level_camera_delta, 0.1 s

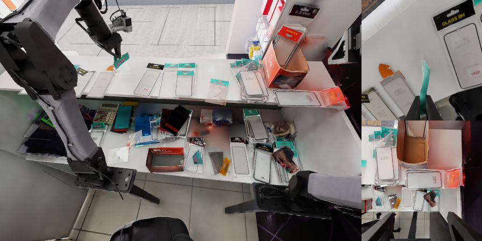R 385 248 313, 7 87 48, 99 -2 -12, 73. L -272 355 541, 5 98 20, 78 9 -62, 9. Camera 474, -5 84 53, 100 6 0

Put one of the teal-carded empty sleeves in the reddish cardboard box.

R476515519494501502471 L513507468502506502491
